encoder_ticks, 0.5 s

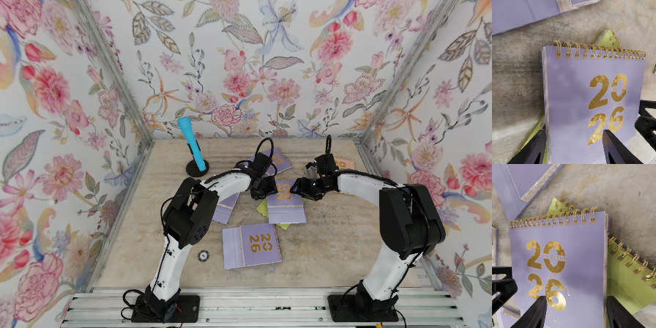R joints 10 108 67 -25 -24 21, 398 -160 50, 28 47 -84, -3 -87 -50, 56. L joints -36 127 94 -29 16 -47, 398 -47 47, 21 -49 -85, 5 -86 51, 53. Camera -61 60 798, 64 0 -77, 0 -100 0
2167,3279,2809,1763,1775,2291,56,1639,3488,3115,1722,2230,1518,53

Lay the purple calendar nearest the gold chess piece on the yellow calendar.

2171,3281,2808,1795,1755,2267,56,1630,3467,3102,1783,2235,1513,53
